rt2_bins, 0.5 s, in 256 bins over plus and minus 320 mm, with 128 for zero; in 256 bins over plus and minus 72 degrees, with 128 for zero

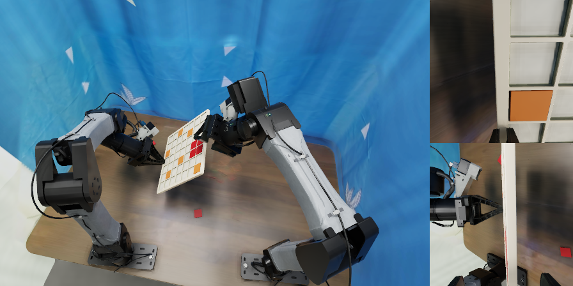R 259 0 283, 19 64 -74, -2 -75 -66, 62. L 275 153 116, -2 -76 -65, 2 -65 76, 7. Camera -104 -40 836, 55 2 -84, 8 -100 2

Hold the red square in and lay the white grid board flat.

0 132 139 115 129 127 128 162 128 128 128 128 128 128 255
